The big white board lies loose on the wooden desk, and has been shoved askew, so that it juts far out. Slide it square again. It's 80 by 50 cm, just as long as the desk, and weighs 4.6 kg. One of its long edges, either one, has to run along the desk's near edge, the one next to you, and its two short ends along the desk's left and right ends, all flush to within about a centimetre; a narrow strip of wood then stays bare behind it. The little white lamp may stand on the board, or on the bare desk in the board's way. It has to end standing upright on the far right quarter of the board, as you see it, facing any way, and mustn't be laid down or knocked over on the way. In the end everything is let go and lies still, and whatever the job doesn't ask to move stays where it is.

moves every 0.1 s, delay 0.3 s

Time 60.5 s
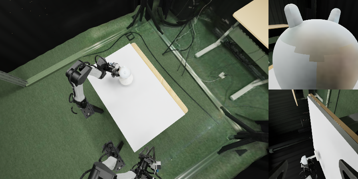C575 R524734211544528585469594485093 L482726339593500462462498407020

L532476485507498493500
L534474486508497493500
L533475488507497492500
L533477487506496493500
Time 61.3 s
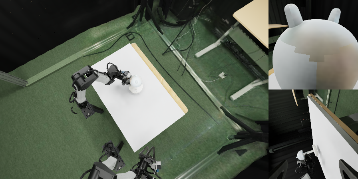C575 R524734211544528585469594485093 L502724321591501458458498409020

L534481488505495492500
L535479487505495492500
L536476487505495491500
L535474489505494491500
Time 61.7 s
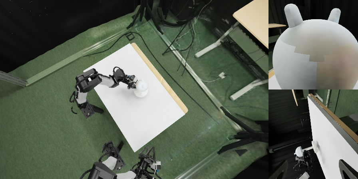C575 R524734211544528585469594485093 L513725313591502458458497409020

L536473488505494490500
L536473487504494491500
L535473489504494490500
L536471488504494490500
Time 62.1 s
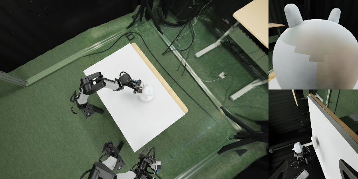C575 R524734211544528585469594485093 L523726305591502458459497409020

L537470487504493490500
L532469490504493490500
L524478495503494490500
L516486502503495491500
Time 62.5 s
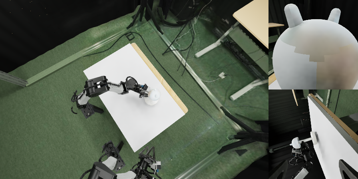C575 R524734211544528585469594485093 L534727297592503460460497408020

L511486508503495491500
L507484510503496491500
L505490509503496493500
L504494509503497494500
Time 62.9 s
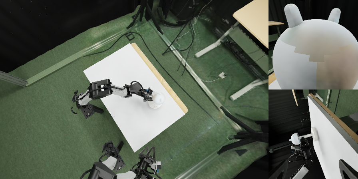C575 R524734211544528585469594485093 L541730292593504462463497407020

L503494508502497494500
L502497508502497496500
L502500508502497497500
L502502508501497498500
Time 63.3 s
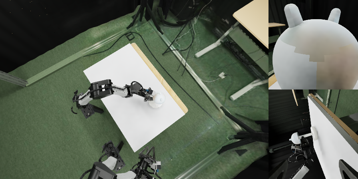C575 R524734211544528585469594485093 L542730293593503463463498407020

L502505508501497499500
L502508508
L501510508
L501509508
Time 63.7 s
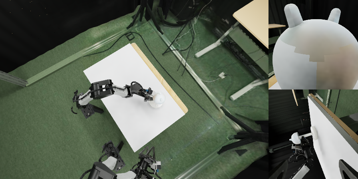C575 R524734211544528585469594485093 L542730293593502463463499407020

L501509507501497502500
L501509507500498502500
L501509508500497503500
L501509507500497503500
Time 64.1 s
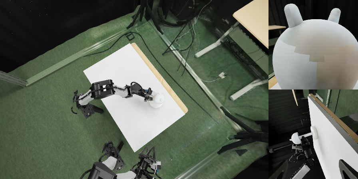C575 R524734211544528585470594485093 L542730293593500464464500407020

L501509507500498503500
L501509507500498502500
L501509507500497502500
L501509507500497503500
L501509507500498503500
L501509508500497503500
L501509507500497502500
L501509507500498503500
L501509508500497503500
L501509507500497502500
L501509507500498502500
L501509507500498503500
L501509507500497503500
L501509507500497502500
L501509508500498502500
L501509508500497503500
L501508507500497502500
L501509507500498502500
L501509508500497503500
L501509507500497503500
L501505502500498502540
L500501497500498502540
L486498503500499502540
L471496510501500501527
L472494513501499500518
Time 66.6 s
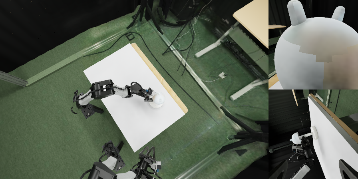C575 R524734211544528585470594485093 L542731293593501464464500407048

L469477517502500495511
L466463522503501491506
L464461520503502490500
L462458520503502489500
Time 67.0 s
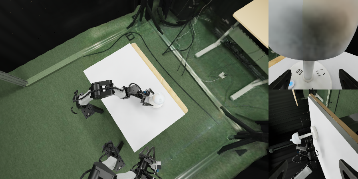C575 R524734211544528585470594485093 L536740292593510464465494407088

L461459518504503489500
L460461515504503489500
L466462514504503489500
L471464511504503489500
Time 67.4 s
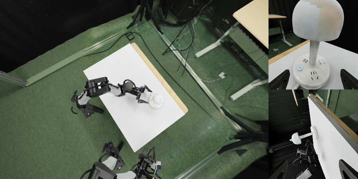C575 R524734211544528585470594485093 L526737298593510465466493406092

L475467508504503490500
L477469507504502491500
L479470507504502492500
L481471507504502492500
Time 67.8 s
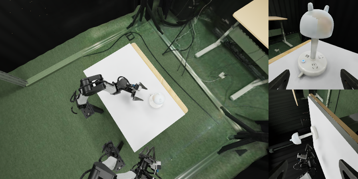C575 R524734211544528585470594485093 L517734302593508464465493407092

L483473506504501492500
L484476506504501492500
L484476505504501493500
L484475506504501492500
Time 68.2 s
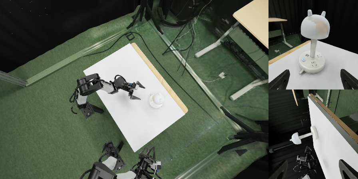C575 R524734211544528585470594485093 L512731303593507464464494407092

L486474506504501492500
L489476505504501493500
L491478503504501493500
L491479503504501493500
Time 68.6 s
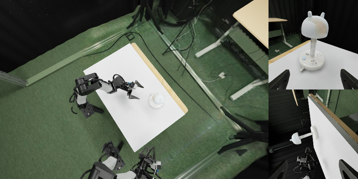C575 R524734211544528585470594485093 L510730304593507464464494407092

L491480503504501493500
L491480503504501493500
L491480503504500493500
L492480504504500493500
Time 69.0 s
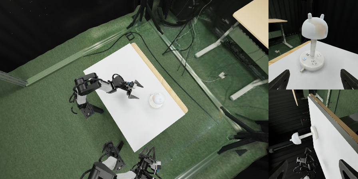C575 R524734211544528585470594485093 L509730304593506463464494407092

L492480504504500493500
L492479504504500493500
L492479504504500493500
L492479504504500493500
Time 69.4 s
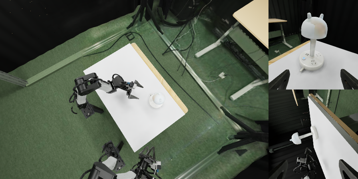C575 R524734211544528585470594485093 L509730304593506463463494407092

L492479504504500493500
L492479504504500493500
L494481503503500494500
L497488502503500496500
L498496500
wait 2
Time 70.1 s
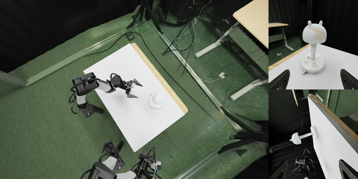C575 R524734211544528585470594485093 L508725305593502464464498407092

hold
hold
hold
hold
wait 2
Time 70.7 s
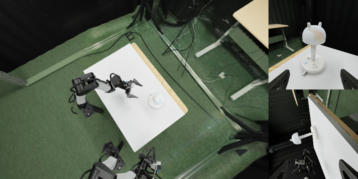C575 R524734211544528585470594485093 L507724305593502463463499407092

hold
hold
hold
hold
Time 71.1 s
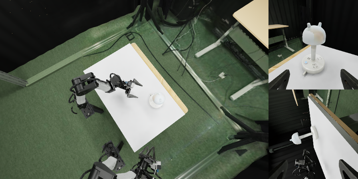C575 R524734211544528585470594485093 L507724305593502463463500407092

hold
hold
hold
hold
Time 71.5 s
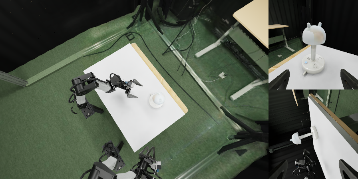C575 R524734211544528585470594485093 L507724305593502463463500407092

done
